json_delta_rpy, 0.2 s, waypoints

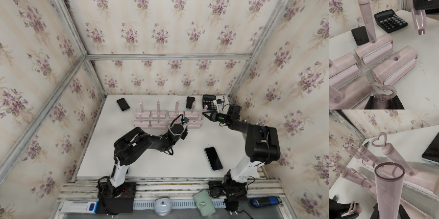R 423 -233 153, 56 77 -31, 49 -61 -62, 20. L 359 -97 104, 76 -54 -36, -61 -78 -11, 21. Camera -133 56 875, 63 -2 -77, -2 -100 1

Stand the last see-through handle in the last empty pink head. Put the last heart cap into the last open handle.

{"right": {"position": {"x": 4.7, "y": 26.3, "z": 6.3}, "rotation": {"roll": -3.9, "pitch": -10.9, "yaw": 12.8}, "grip": 0.15}, "left": {"position": {"x": 0.1, "y": 0.1, "z": 0.0}, "grip": 0.16}}
